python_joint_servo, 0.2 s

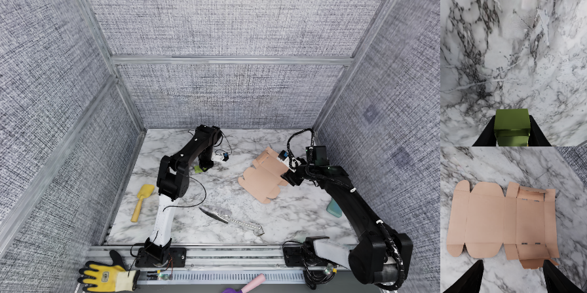R joints 4 70 56 -41 -14 -43, 313 -244 170, 54 28 -79, 70 -67 25, 67. L joints -25 131 120 -84 -6 53, 388 141 87, -4 14 -99, -98 -19 1, 32. Camera -126 64 882, 63 -1 -77, -1 -100 0
right.servo_j([0.062, 1.218, 0.975, -0.713, -0.250, -0.752])
right.gripper.move(0.067)
left.servo_j([-0.432, 2.289, 2.087, -1.469, -0.102, 0.932])
left.gripper.move(0.032)

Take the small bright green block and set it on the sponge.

right.servo_j([0.285, 1.308, 1.140, -1.105, -0.194, -1.025])
right.gripper.move(0.066)
left.servo_j([-0.490, 2.031, 1.790, -1.410, 0.020, 0.377])
left.gripper.move(0.000)
